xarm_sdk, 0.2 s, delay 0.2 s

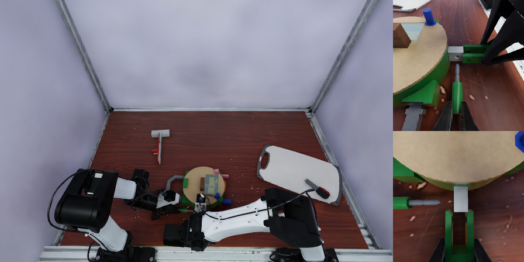R 110 51 34, 50 -4 -87, -7 -100 0, 28. L 167 139 32, -5 -87 -50, -100 6 0, 12. Camera -155 47 862, 66 2 -75, 1 -100 -2
right.set_servo_cartesian([110.5, 51.4, 33.9, -179.9, -29.9, -4.3])
right.set_gripper_position(245)
left.set_servo_cartesian([166.6, 139.0, 31.7, -179.7, -60.2, -93.6])
left.set_gripper_position(107)

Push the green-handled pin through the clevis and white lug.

right.set_servo_cartesian([117.5, 49.3, 33.7, -180.2, -29.8, -4.0])
right.set_gripper_position(0)
left.set_gripper_position(0)
